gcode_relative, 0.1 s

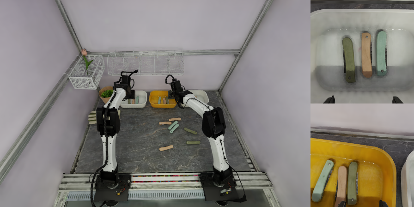R 577 -85 149, 75 5 -66, 7 -100 0, 35. L 563 257 136, 53 0 -85, 0 -100 0, 59. Camera -124 70 875, 64 -1 -77, -2 -100 1

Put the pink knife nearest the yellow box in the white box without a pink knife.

T1 G91 G1 X0.0 Y0.0 Z0.0 A0.0 B0.0 C0.0 S36.0
T2 G91 G1 X0.1 Y0.4 Z-0.3 A0.0 B-0.1 C0.0 S59.7
